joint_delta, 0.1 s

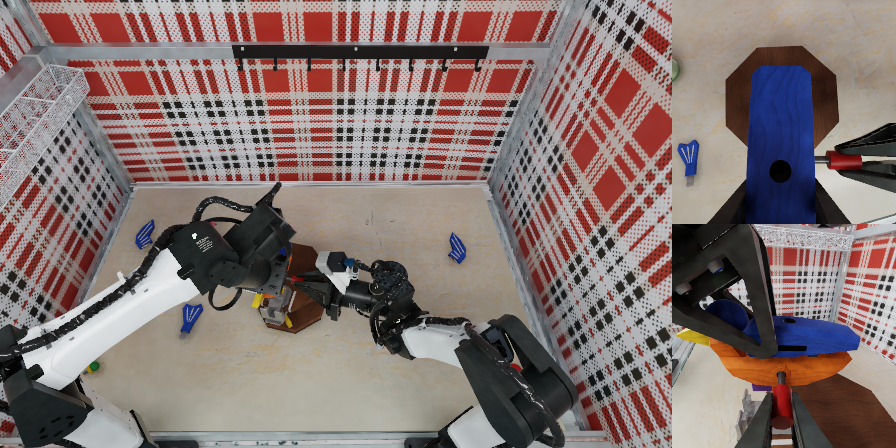R joints 32 87 32 56 -43 0, 274 -1 217, 27 96 1, 96 -27 1, 14. L joints -50 91 95 -69 -17 -30, 274 57 246, 49 -13 -86, -27 -96 -1, 36. Camera -124 -61 876, 64 -1 -77, -1 -100 1

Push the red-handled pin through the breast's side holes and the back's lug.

R511495518461515486486 L500519493453526504464
